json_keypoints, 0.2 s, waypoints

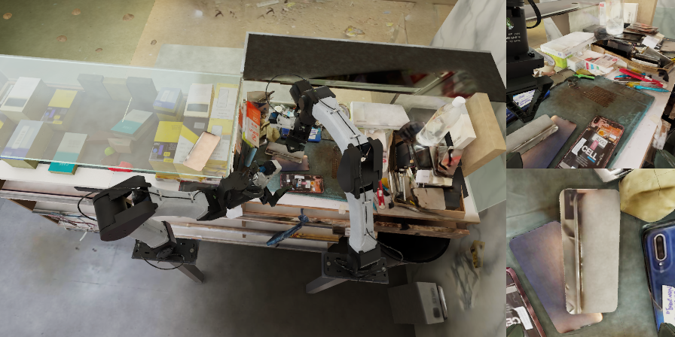R 405 -89 104, 3 15 -99, 97 -25 -1, 89. L 218 -41 178, 57 -80 -19, -82 -58 0, 89. Camera -182 26 982, 46 2 -89, 9 -100 2
{"right": {"points": [401.5, -107.2, 222.3, 352.0, -75.4, 104.3, 457.6, -102.7, 103.1]}, "left": {"points": [149.9, 55.4, 200.8, 173.4, -72.3, 177.8, 262.4, -9.5, 178.2]}}

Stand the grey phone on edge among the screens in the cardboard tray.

{"right": {"points": [402.8, -97.7, 197.2, 358.8, -66.6, 79.0, 454.9, -92.4, 78.3]}, "left": {"points": [150.5, 56.0, 201.6, 173.6, -71.9, 178.8, 263.0, -8.8, 178.4]}}
